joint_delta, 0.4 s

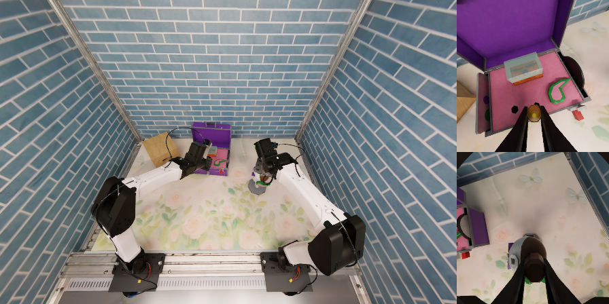R joints 19 84 75 -54 20 34, 348 -248 194, 51 -18 -84, -34 -94 0, 28. L joints -33 108 79 -15 -11 -6, 449 47 136, 70 -23 -68, -36 -93 -6, 19. Camera -54 -58 801, 64 -1 -77, -1 -100 1

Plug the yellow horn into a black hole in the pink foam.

R505490491498497500489 L506523499513515496488
